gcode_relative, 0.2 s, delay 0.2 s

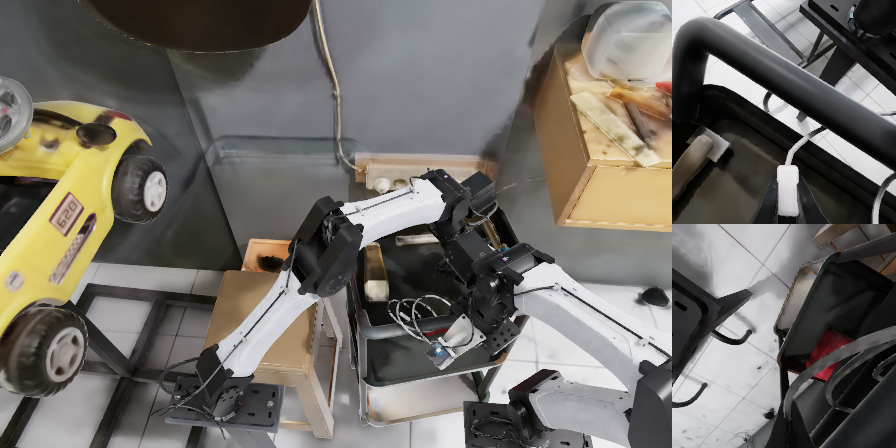R 126 -173 78, 2 6 -100, 76 65 6, 2. L 232 -200 70, -45 -49 -75, -76 65 3, 13. Camera -247 -16 887, 60 11 -79, 10 -99 -6

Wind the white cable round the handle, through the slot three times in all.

T1 G91 G1 X-6.9 Y-1.6 Z2.3 A0.6 B0.1 C0.0 S16.7
T2 G91 G1 X0.0 Y-0.1 Z0.1 A0.0 B0.1 C0.0 S0.0
